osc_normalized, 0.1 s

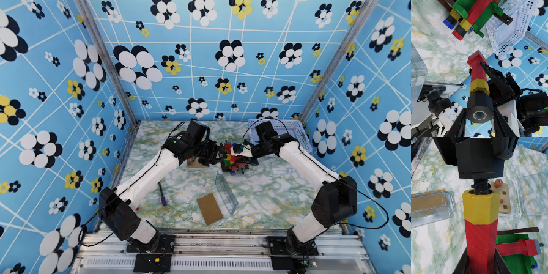R 313 -69 208, 6 73 -68, 97 11 21, 26. L 286 4 277, 22 -75 -63, 73 -29 61, 28. Camera -124 65 896, 64 1 -77, 1 -100 0

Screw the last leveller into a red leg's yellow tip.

[0.000, -0.002, -0.002, 0.000, 0.000, 0.000, 1.00, 0.000, 0.000, 0.000, 0.068, -0.203, -0.173, 1.00]
